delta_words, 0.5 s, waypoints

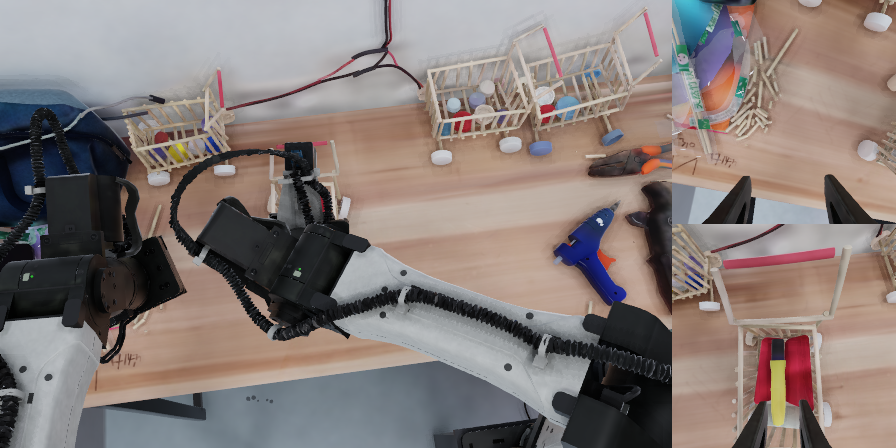R -37 678 235, 0 79 61, 100 -1 2, 23. L -221 686 170, -3 96 29, 91 -10 41, 52. Camera 816, 0 94 33, 100 0 0

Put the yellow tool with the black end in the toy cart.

R right 8 up 15 near 3 tipright 1 close 1 L right 0 tipaway 0 open 1
